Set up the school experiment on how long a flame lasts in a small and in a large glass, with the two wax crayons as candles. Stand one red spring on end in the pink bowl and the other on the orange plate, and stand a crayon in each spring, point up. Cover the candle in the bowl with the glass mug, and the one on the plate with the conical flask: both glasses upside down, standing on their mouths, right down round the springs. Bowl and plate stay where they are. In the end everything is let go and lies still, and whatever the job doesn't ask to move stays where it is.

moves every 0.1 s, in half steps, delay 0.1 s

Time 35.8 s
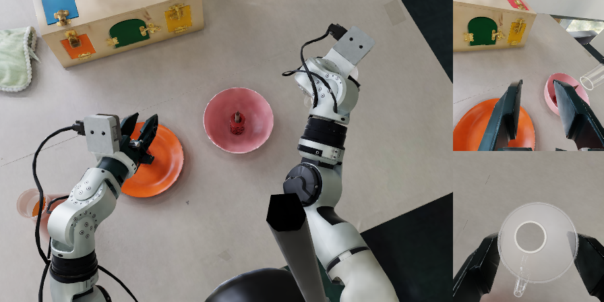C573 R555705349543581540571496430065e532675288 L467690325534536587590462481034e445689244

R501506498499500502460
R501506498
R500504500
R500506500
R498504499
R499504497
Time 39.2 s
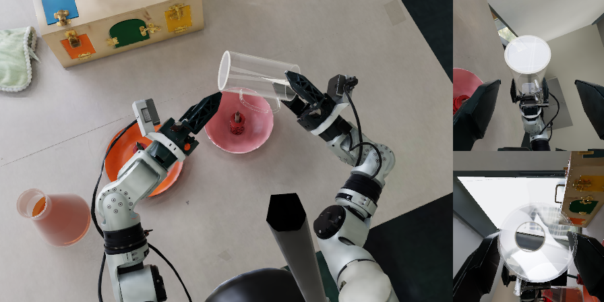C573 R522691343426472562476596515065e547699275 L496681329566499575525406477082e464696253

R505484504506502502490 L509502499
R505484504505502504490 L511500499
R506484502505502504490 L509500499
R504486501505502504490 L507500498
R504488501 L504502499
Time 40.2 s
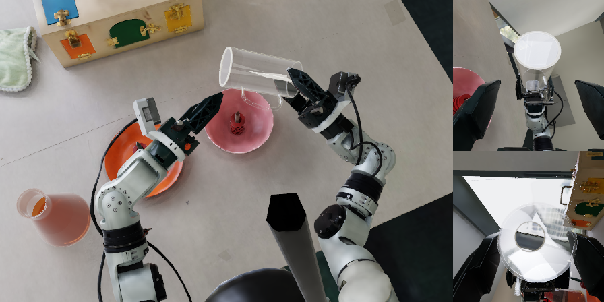C573 R523689343427469561474595518065e547699275 L496682329566501575527406477082e464696254

L503498505
L506496513
L513496523
L517496531
L525500538
L530502542
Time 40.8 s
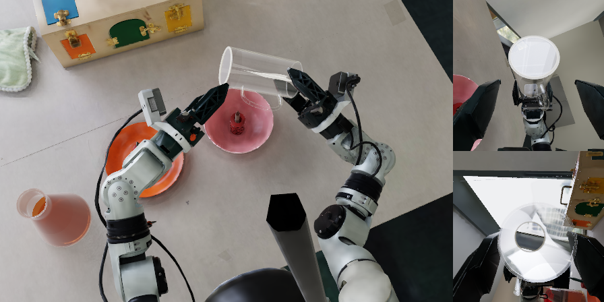C573 R523689343427469561474595518065e547699275 L499680333567500574527407476082e465693257

L531506540
L525508538
L521508532
L516506527
L511504518
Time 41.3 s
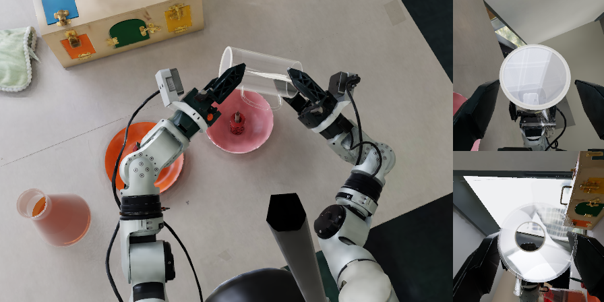C573 R523689343427469561474595518065e547699275 L506680341567501574527406477082e469686263

L508504513
L506502506500500500460
L503500503501500498460
L502498501501500498460
L502496501502500501460
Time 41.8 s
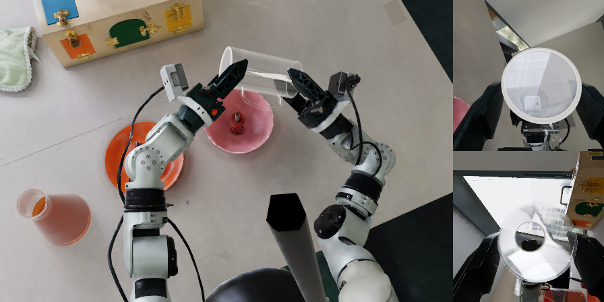C573 R523689343427469561474595518065e547699275 L507681343566501575527406478067e470684264

L502496501502500501460
L502496501502500501460
hold
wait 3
R500500500500498500518
R500500500500498500518
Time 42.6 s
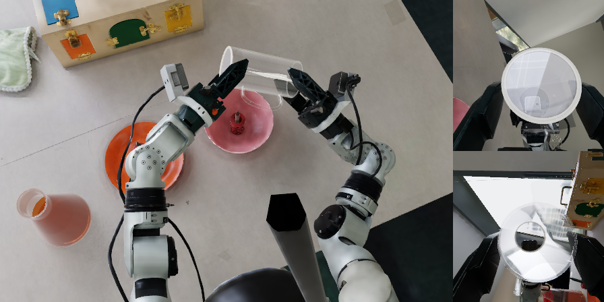C573 R523689343428468561474595518066e547699275 L507681343566501575527406477067e470684264

R500500500500500500516
R500506500
R500506500
R500506500
R500506500
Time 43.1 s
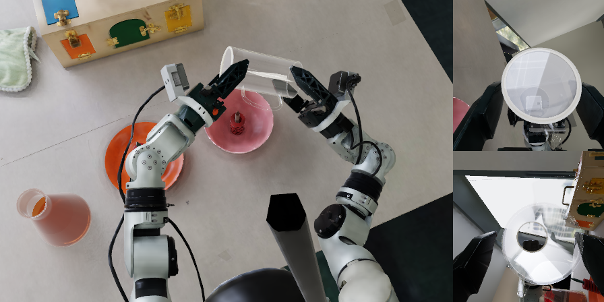C573 R523688343428467561473595519082e548699275 L507681343566501575527407477067e470684264

R506508496 L500496500
R510510491 L500494500
R522512480 L500494500
R532512473500498500500 L501494498
R540512469
R544512469
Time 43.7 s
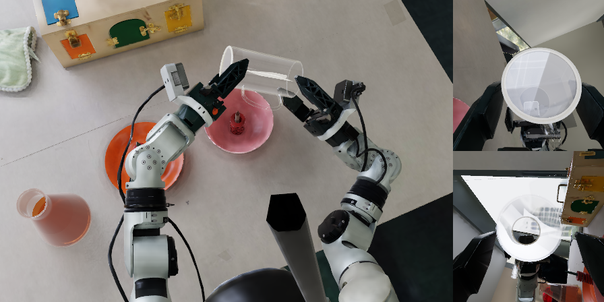C573 R526692340427470561475595517082e550701272 L507680343566501575527407477067e470683264

R548518457513506492500e548524451 L501496496506506515490
R554524446523512480500e558528433 L503492492511510529490
R531516445545510460500 L504486487520516560490
R506504451562506447500 L509486480524520580490
R489506456572500436500 L506480477527522589490
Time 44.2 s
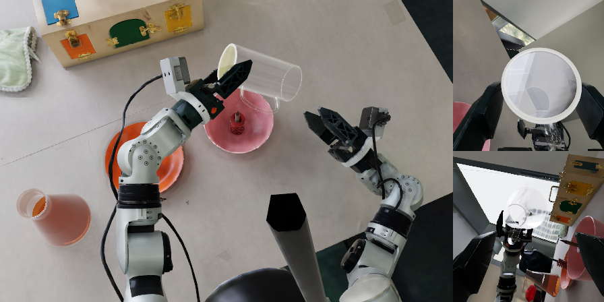C573 R537698329425473560495593536082e561705261 L508676341571512570549421464067e467677266

R483508456576496433500 L506484477526522591490
R481510456577490433500 L503492478523520588490
R485510457579486434500 L498496480522516585490
R487512458579482434500 L491504482515512581490
R489516456579480436500 L488510485512510578490
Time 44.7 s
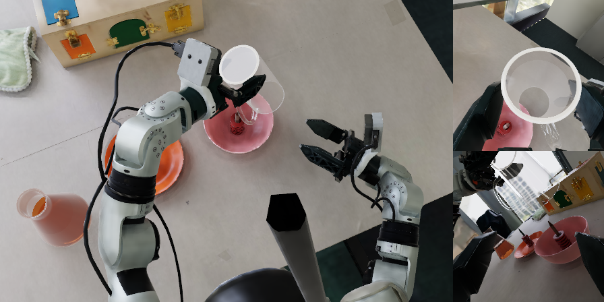C573 R533698320411483541524559577082e567705255 L510672336566541563575467443067e465665267

R492516461572480442500 L486522491507504561490
R494514466566482448500 L482534498504500546490
R499512477549486462500 L482534504502496524490
R504510482535490472500e527484494 L485526508503496509490
R507506492518496483500e525484496 L487512508504494501490
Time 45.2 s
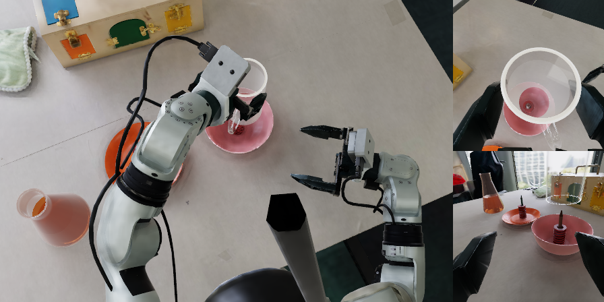C573 R529699312402503521521506598082e571703254 L510678332553560560577497436067e467659268

R507502498508500494500 L484506511502494501490
R508498503 L484498511502494501490
R511498506 L484498511502492501490
R511498506 L484496511504492501490
R511500504 L484496511504492499490
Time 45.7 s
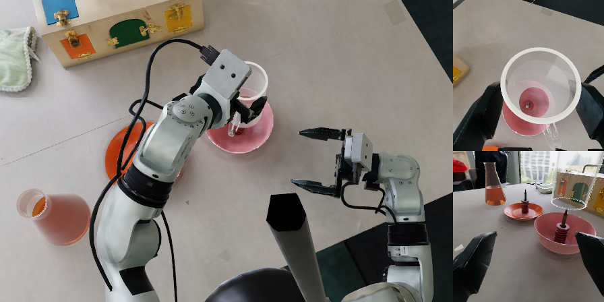C573 R528699311402505520520502598082e573701254 L509679332552560561577498437067e466660268

R509498503 L489498509
R508500503 L492500506
R504500501 L494500504
L497502501
hold
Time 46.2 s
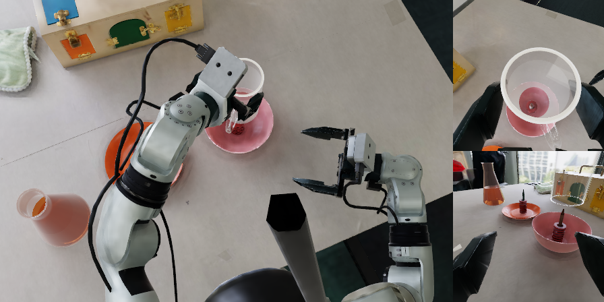C573 R529699311402504521521502598082e574701253 L508678333551559563579498438067e466660268

hold
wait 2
L500504500
L502510501497502501490
L501516503
L501524504
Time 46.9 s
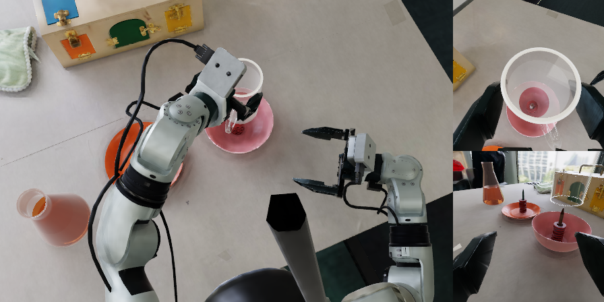C573 R529699311402505521522502598082e574701253 L508680334550560562579498439067e466662268

L503530503
L504536501
L506542500
L506544502
L506546500
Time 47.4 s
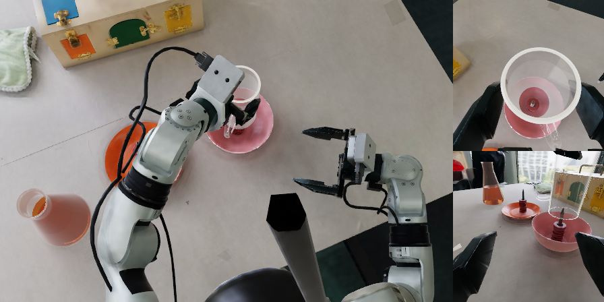C573 R529699311402505521522502598082e574701253 L508687334551560562579497439067e465666267

L506546502
L508544501
L508540501
L506534500
L506532500
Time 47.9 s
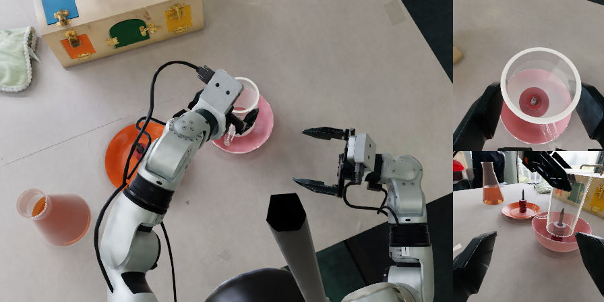C573 R529699311402505521522502598082e574701253 L508699334550560562579497439067e465673266

L506528500
L508524501
L506520500
L504518499
L504516499
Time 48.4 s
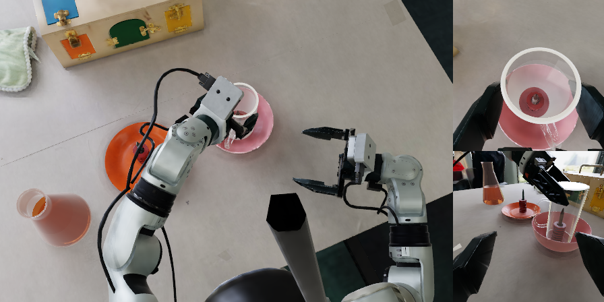C573 R529699311402505521522502598082e574701253 L508703334550560562579498439067e465676266

L504512499
L506506500
L507504498
L507502498
L505500497
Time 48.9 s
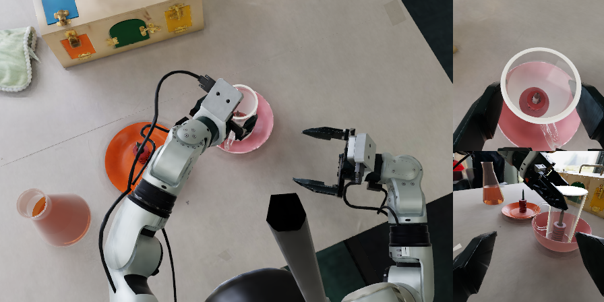C573 R529699311402505521522502598082e574701253 L508705334550560563579498439067e465677265

L505500497499500502516
L505500497500500500516
L503500499500500500514
hold
L501504498
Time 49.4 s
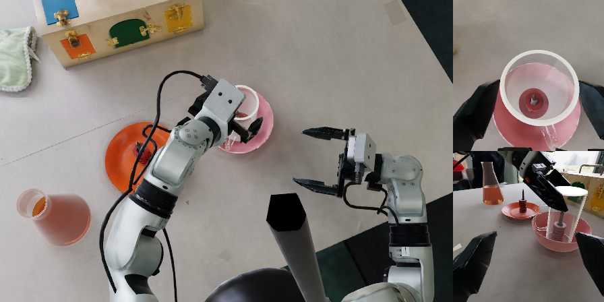C573 R529699311402505521522502598082e574701253 L508705334550559563579499438082e465677265

hold
hold
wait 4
L496496494
L491490490
L486482480
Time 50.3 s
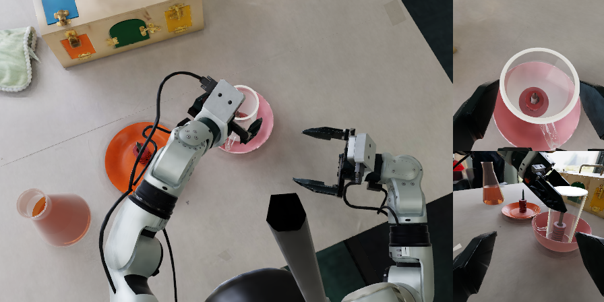C573 R529699311402505521522502598082e574701253 L508705334550560563579499439082e464677265

L482476473
L482470466
L480466466
L467466472507502504500
L458464475516504510500
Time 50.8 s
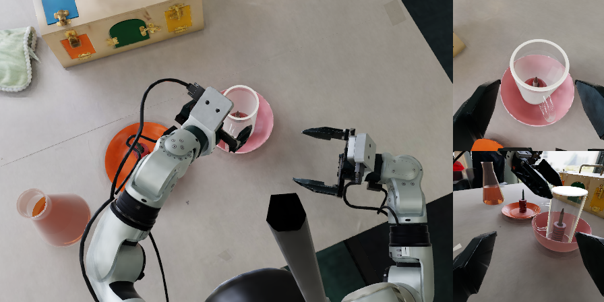C573 R529699311402505521522502598082e574701253 L502699328549560564579501439082e456677261

L434456476533502522500
L420448473545504530500
L405436474559502543500
L389428479569498553500
L388428477568496561500
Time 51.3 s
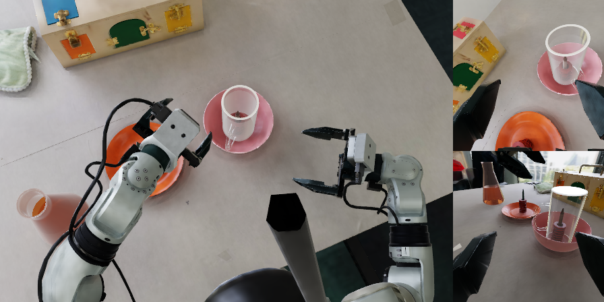C573 R529699311402505521522502598082e574701253 L483690323536550579576534444082e444675250

L388430475567496565500
L391428472565496570500
L390430469561494575500
L396430465555494580500
L397432461553494581500e491462419
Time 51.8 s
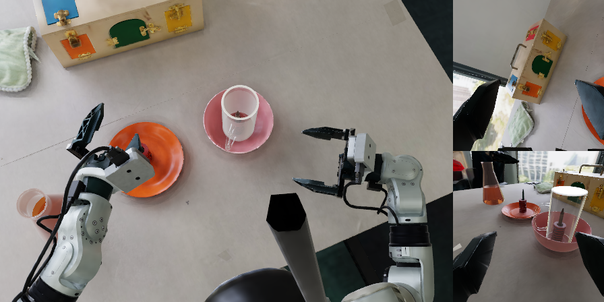C573 R529699311402505521522502598082e574701253 L453676316511519597541589478082e433667228

L399436455545496585500e500454426
L398436451542496588500
L402442441534500592500
L404458434527502594500
L407484424520506591500
